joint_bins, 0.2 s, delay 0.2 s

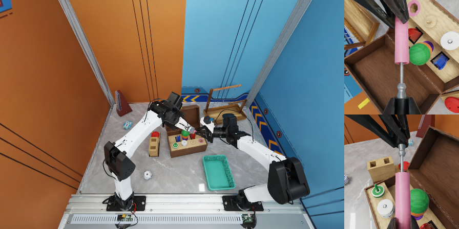R joints 15 82 52 -3 -52 -27, 324 -81 197, 28 89 -35, 95 -31 -3, 16. L joints -38 105 111 -64 6 93, 350 14 249, 35 -41 -84, -64 55 -54, 16. Camera -127 59 879, 65 1 -76, 0 -100 -1

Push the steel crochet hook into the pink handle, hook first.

128 128 128 128 128 128 0 126 129 127 130 127 126 1
